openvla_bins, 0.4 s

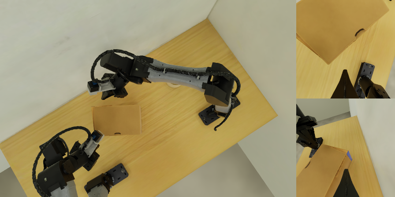R -173 -4 771, -63 57 52, -48 -82 32, 0. L -205 193 777, 35 -16 92, 78 60 -18, 0. Camera 949, 0 -12 -99

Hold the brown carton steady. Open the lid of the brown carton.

127 128 129 128 128 128 0 128 127 129 128 128 129 0
